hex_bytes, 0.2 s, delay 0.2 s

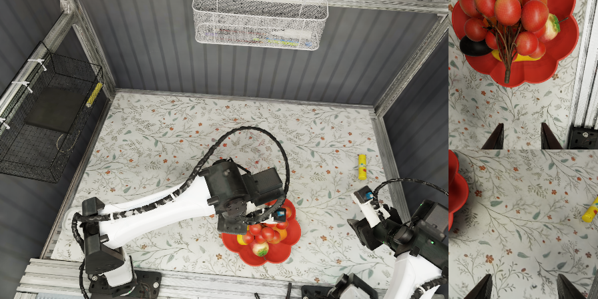R 377 729 247, -16 77 62, 86 -20 47, 58. L 34 681 229, 8 99 14, -11 14 -98, 30. Camera 905, 1 84 54, 100 -1 0

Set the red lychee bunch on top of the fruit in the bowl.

8008008008008008006378058007FF800800800AE1
